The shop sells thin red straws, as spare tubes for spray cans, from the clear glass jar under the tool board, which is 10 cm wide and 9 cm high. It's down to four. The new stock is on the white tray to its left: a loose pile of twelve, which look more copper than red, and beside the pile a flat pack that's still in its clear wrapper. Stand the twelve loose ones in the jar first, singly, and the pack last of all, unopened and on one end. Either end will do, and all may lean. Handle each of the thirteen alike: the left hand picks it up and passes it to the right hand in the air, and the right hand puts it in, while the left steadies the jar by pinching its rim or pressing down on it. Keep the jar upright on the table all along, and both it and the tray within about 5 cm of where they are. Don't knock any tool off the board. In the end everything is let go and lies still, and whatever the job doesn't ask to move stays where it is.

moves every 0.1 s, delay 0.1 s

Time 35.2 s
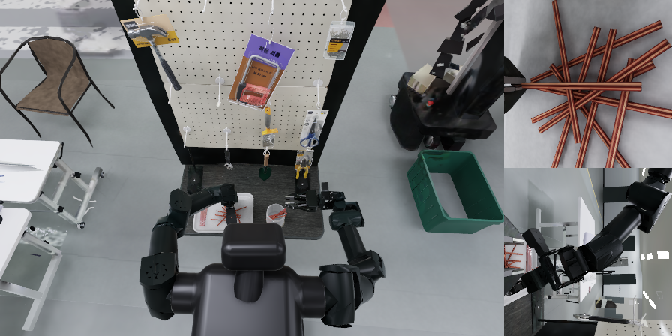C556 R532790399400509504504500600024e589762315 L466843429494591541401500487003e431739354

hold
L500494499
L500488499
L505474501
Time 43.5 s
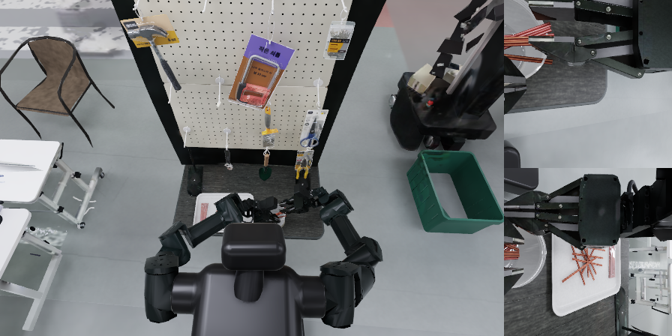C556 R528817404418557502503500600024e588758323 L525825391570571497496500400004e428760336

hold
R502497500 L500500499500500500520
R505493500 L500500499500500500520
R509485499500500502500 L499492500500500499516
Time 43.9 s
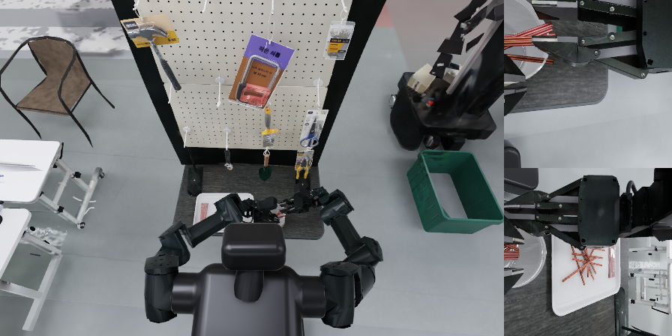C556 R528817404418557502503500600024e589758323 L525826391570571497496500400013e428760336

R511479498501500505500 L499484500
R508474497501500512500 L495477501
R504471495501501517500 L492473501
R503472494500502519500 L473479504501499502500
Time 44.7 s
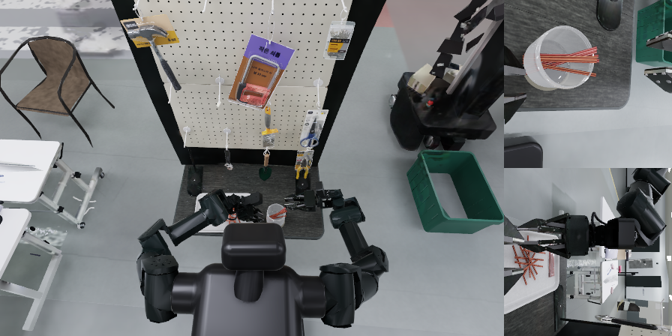C556 R532796400403523504504499600024e592759317 L505818392563578501503499400021e412756334

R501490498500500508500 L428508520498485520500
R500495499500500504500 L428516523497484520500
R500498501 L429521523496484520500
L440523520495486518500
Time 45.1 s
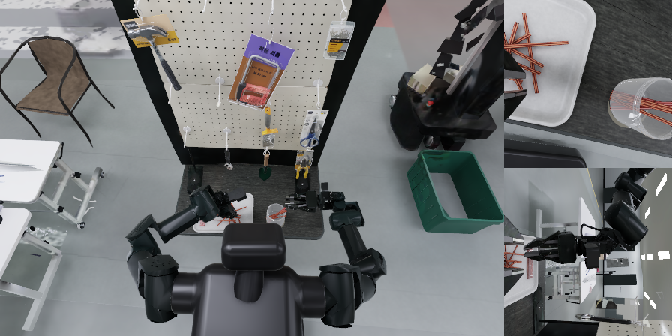C556 R532791399400509504504500600024e590761315 L470825399532594509529499404014e404751335

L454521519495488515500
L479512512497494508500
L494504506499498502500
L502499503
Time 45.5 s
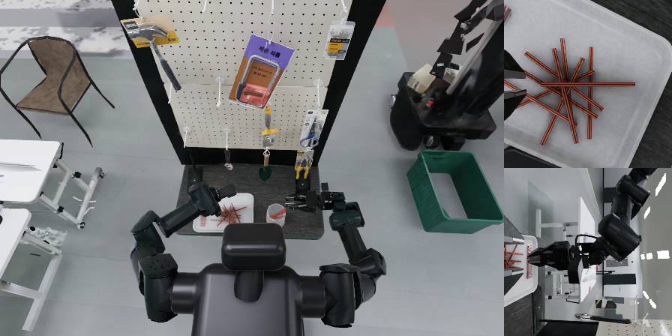C556 R532791399400509504504500600024e590761315 L454832405514599506542500409014e407749338

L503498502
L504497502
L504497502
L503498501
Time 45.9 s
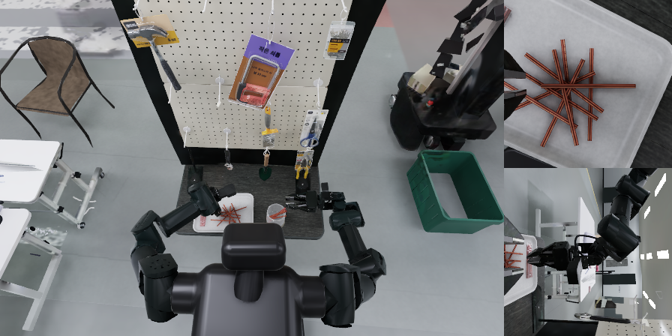C556 R532790399400509504504500600024e590761315 L453832405514599506542500409014e407749339

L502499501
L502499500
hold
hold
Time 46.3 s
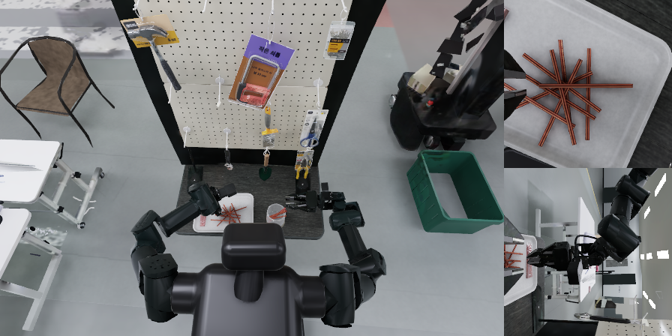C556 R532790399400509504504500600024e590761315 L454832405514599506542500409014e408749339

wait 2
L504503502501500499500
L509506504502500497500
L515513505502500494500
L517518505503499492500
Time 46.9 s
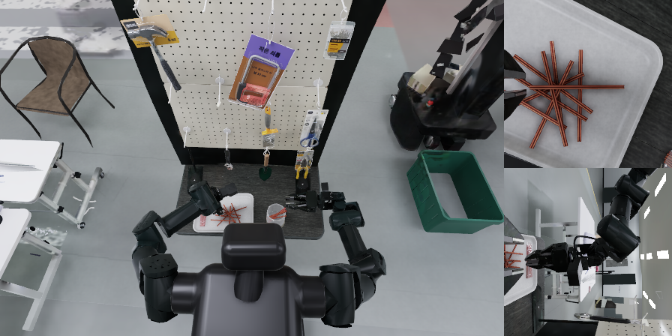C556 R532790399400509504504500600024e590761315 L456832407516598508542501409014e408750339

L512521502502499494500
L507521499500499497500
L503516499
L501511499
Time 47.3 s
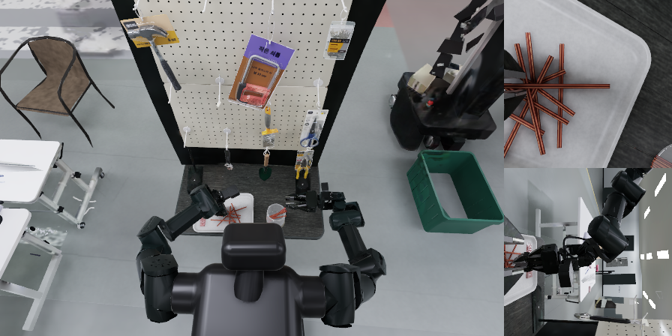C556 R532790399400509504504500600024e590761315 L462840409525596512542500409014e412753337

L499507499500500500486
L499504499500500500486
L499503499500500500494
L499502499
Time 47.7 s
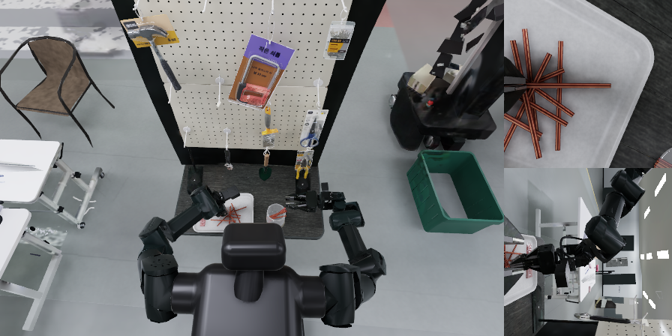C556 R532790399400509504504500600024e590761315 L462842409525596512542500409003e413754337

L499502499
L499502499
L499502499
L499502499
L499502499
L499501499
L499495499
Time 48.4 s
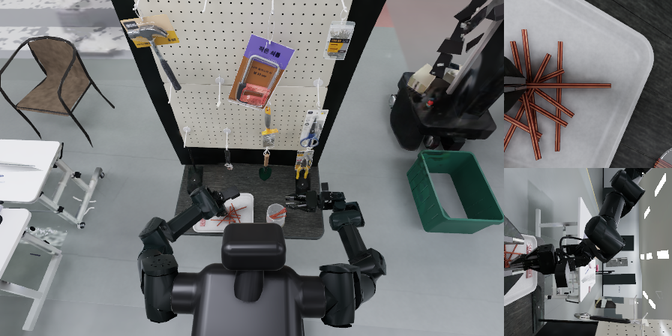C556 R532790399400509504504500600024e590761315 L462842409525596512542500409003e413754337

L499489499
R495498500 L506473498
R490497501 L512460498
R482494500 L531442497505507492498
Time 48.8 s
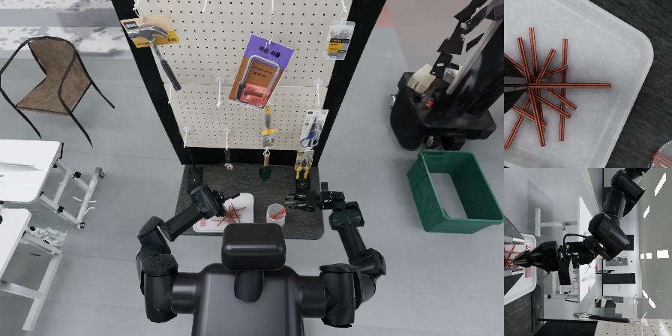C556 R531790399400508505505500600024e590761315 L462836407524597511543499410003e410753336

R475493500 L545431493507512485498
R472492500 L549432491509520475498
R473493500 L548437491509526466498
R477493500 L523463493505524468498
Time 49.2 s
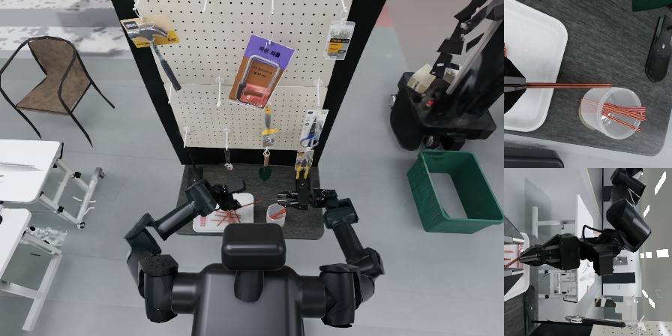C556 R522787400400508505505500600024e589762316 L482810403554584510520499402003e403750334

R480494500 L507484498502521470498
R488497499 L496500501500511484498
R495499499 L496503503500502495498
L502497501
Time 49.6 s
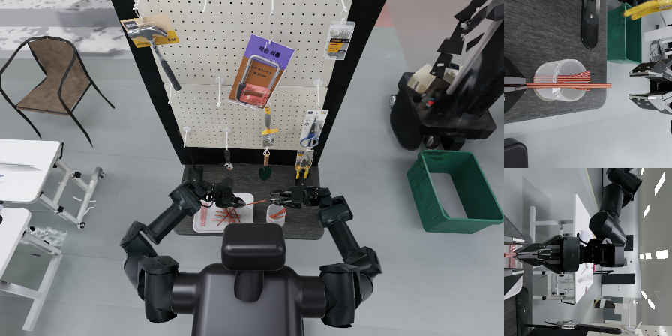C556 R516784401400508505505500600024e587762316 L486804402579562497496500400003e400751331

L501497501
R499501499 L501497501
R499501499 L501497501
L501497501
L501498501
hold
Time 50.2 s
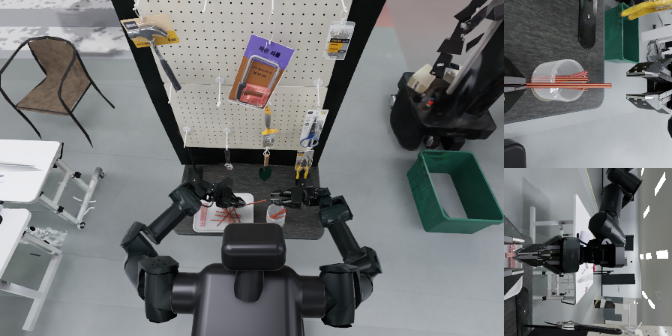C556 R516784400400508504504500600024e587762316 L486803402579561497496500400003e400752331

hold
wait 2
R495503500
R491506500
R484509500
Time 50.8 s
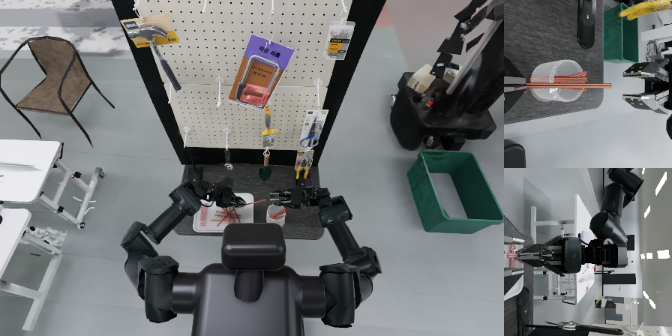C556 R515785400400509504505500600024e587763316 L486803402579561497496500400003e400752331

R481511501
R483509501
R488507502
R494503502501500500476
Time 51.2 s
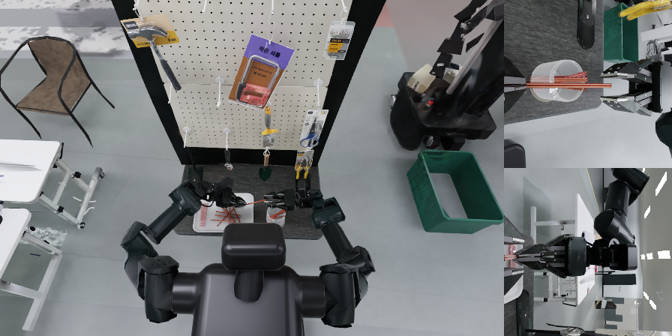C556 R508789400400509504504500600024e582764317 L486803402579561497496500400003e400752331

R497501501501500500476
R499500501500500500487
hold
L500500500500500500522
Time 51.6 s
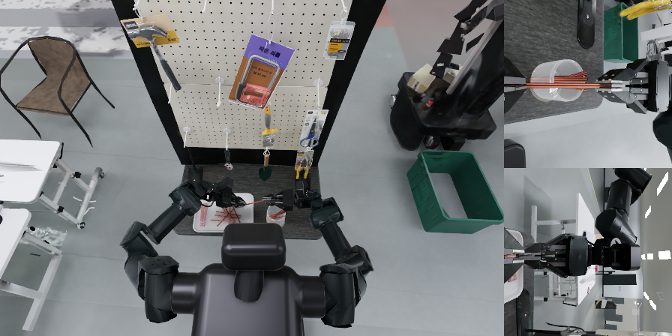C556 R507790401400509504504500600003e581765318 L486803402579561497496500400003e400752331

L499499500500500500522
L498498500500500500516
L496497500
R509501500500500495498 L497497499
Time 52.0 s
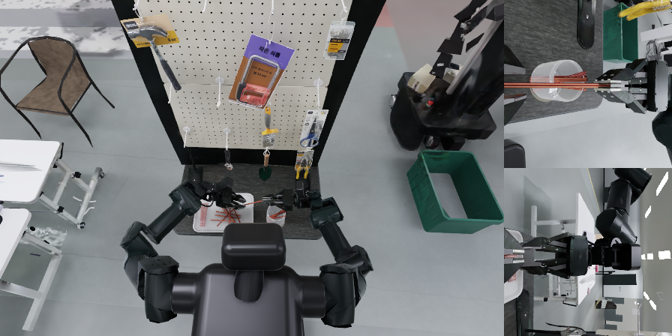C556 R507790401400509504504500600003e582764318 L486803402579561497496500400023e400751331

R518502501500500490498 L499498498
R531502503500500484498 L520508492500500503500
R537503502500499480498 L540517487500500505500
R541501503500499479498 L557521480499502505500
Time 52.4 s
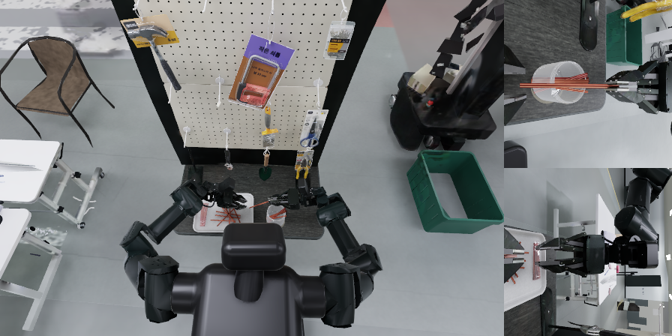C556 R516792401404526504504501600003e589760318 L490804401578563498497501400023e402752331

R540501503500499479498 L558523480500501505500
R536501502500499481498 L559522480500501505500
R531501502500499484498 L558523479499502505500
R517501500500499491498 L542517486500501503500
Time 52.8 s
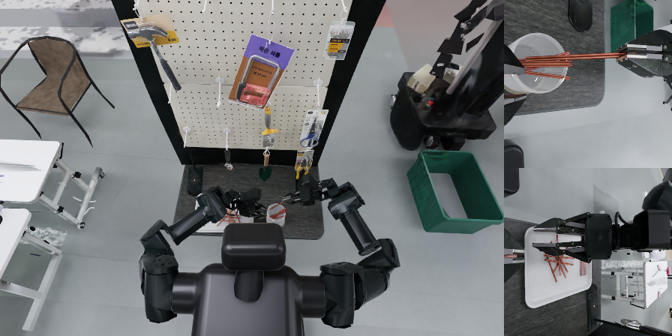C556 R532794402415553503503500600003e599752318 L513814394572569498496500400023e415757334

R506499500501500497498 L525511491500501502500
L509507496
L503503498
hold
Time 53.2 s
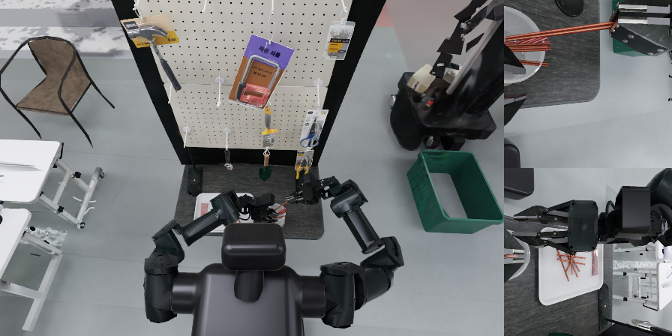C556 R535794402418557503503499600003e601750318 L523817391571570497495500400023e423759336

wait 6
L503507499
L506513499
L508519498
L508523497
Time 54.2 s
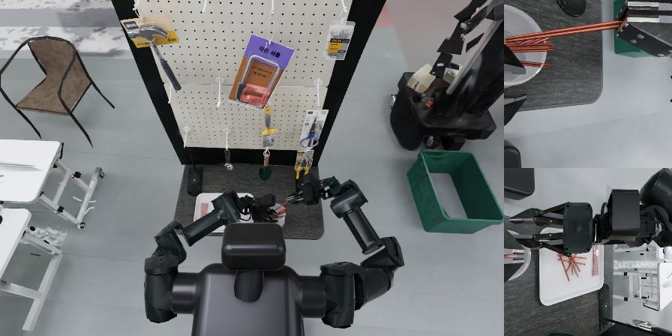C556 R535794402418558503503499600003e601750318 L524820392571571497495501400023e425759336

L504516497499500500477
L501507497499500500477
R500505500 L501501499499500500487
R500509500 L501501498
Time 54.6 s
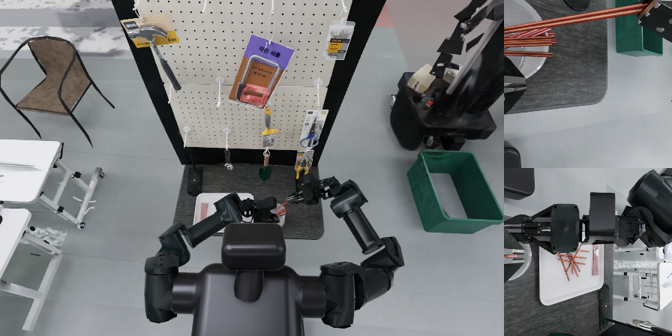C556 R535794402418558503503499600003e601750318 L525825391570571497495500400004e428760335

R497521500 L500501498
R494530499
R490538498 Le497496504
R488540499 Le496495505
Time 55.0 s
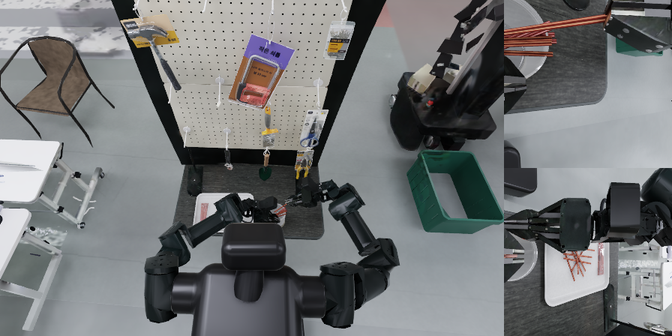C556 R534802403418558504503498600003e598753319 L525825391571571497496500400004e428760336

R486534498 L498502500
R486528498 L499501501
R489518499
R493512499
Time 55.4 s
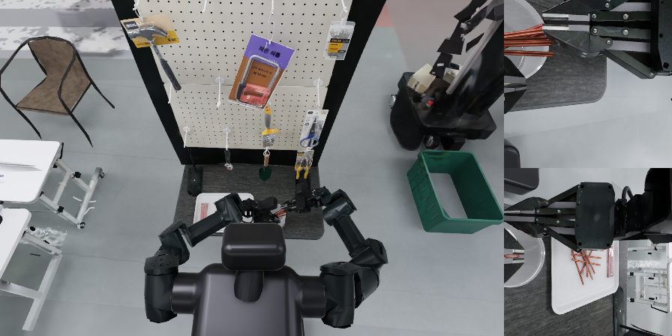C556 R529815403418558503503499600003e591757321 L526825391571571496495500400004e428759336

R497506501500499500522
R497503500499499500522
R498500500500500500517
R498500500500500500505
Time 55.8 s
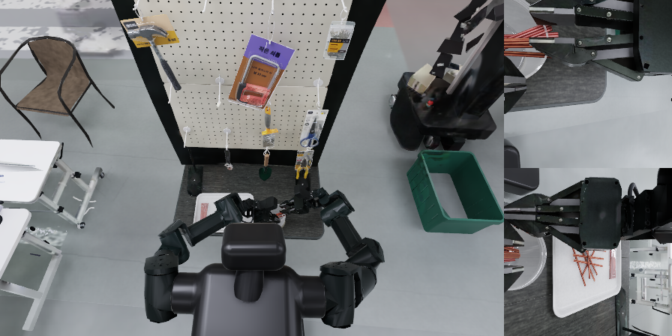C556 R528817403418558503503500600020e589758322 L526825391571571496495500400004e428759337

hold
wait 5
R503497499 L499501501500499500520
R506493499 L499500501500499500520
R510485499500500503500 L498494500500500500516
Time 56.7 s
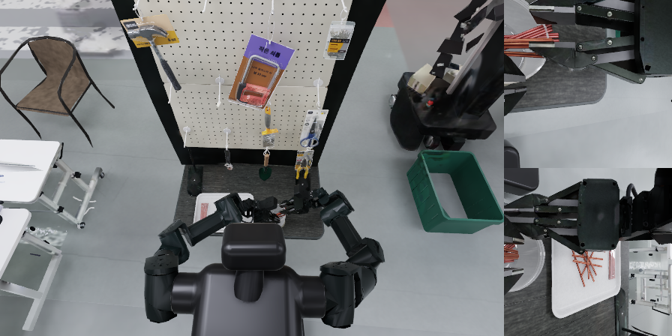C556 R528817402418558502503500600024e590758322 L525826391570571497496500400013e427759337

R512479499500500505500 L500485499500501499505
R510474498501501511500 L496477500
R505470497501501517500 L493472503
R504472495501501519500 L477479504502502502500
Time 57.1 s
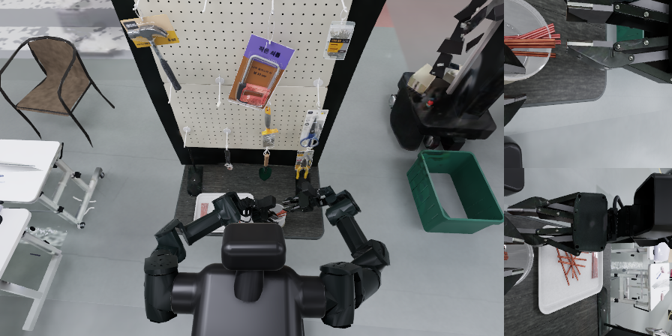C556 R531807401412547502502500600024e593757319 L523821390570571496496499400023e423758337

R503472496501502520500 L463487503502504505500
R502472495500502520500 L444495506503512516490
R503473496500501519500 L435497507504520524490
R503481498501501513500 L432495525509524528493
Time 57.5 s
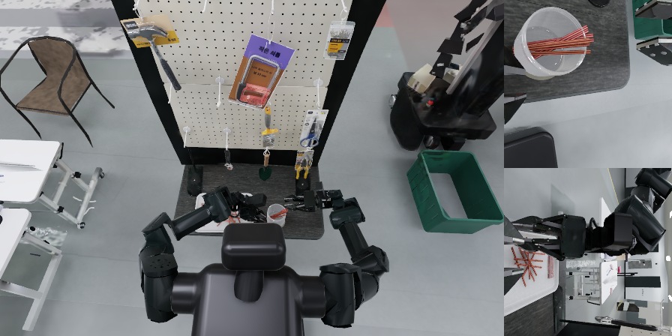C556 R532794399402519503503500600024e592759316 L504819391556582489483498402018e414751340

R502489499501501508500 L432496537512526530500
R501495499500501503500 L431507547515525530500
L432517550517525528500
L435525547518525527500
